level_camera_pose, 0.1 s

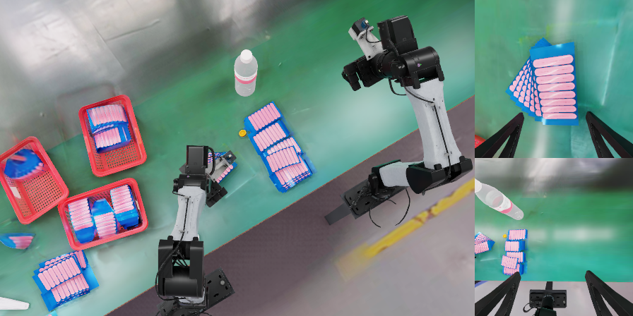R 310 1122 514, -25 89 38, 86 2 52, 95. L -91 1393 278, 9 96 26, 64 14 -75, 95. Camera 1427, 0 97 24, 100 0 0
R577781378475589538586502552095 L477848319509596526564514425095

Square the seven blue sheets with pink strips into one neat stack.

L477851321510596527562515423095
